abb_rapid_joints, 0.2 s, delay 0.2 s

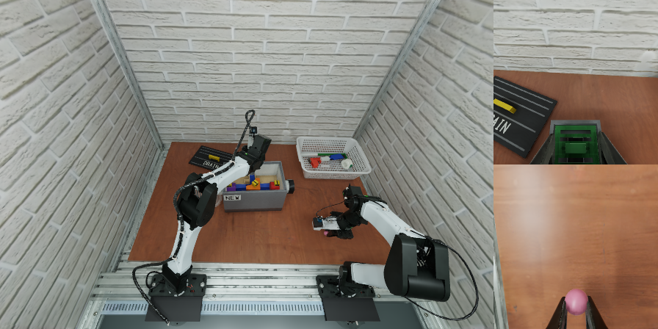R joints -7 74 41 -58 -15 -97, 182 -283 65, 1 26 -97, 100 0 1, 19. L joints -36 123 104 -17 -33 -22, 531 36 201, 87 4 -50, 5 -100 1, 41. Camera -140 71 865, 65 -1 -76, 0 -100 2
T_ROB_R: MoveAbsJ [-6.5,73.6,40.8,-58.4,-15.0,-97.0], vmax, fine, tool0;
T_ROB_R: g_MoveTo 18.9;
T_ROB_L: MoveAbsJ [-35.9,123.1,104.2,-17.3,-32.8,-22.0], vmax, fine, tool0;
T_ROB_L: g_MoveTo 40.9;

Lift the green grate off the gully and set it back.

T_ROB_R: MoveAbsJ [-6.5,73.6,40.7,-58.4,-15.0,-97.0], vmax, fine, tool0;
T_ROB_R: g_MoveTo 12.1;
T_ROB_L: MoveAbsJ [-35.4,123.5,103.0,-15.4,-32.0,-21.3], vmax, fine, tool0;
T_ROB_L: g_MoveTo 41.2;
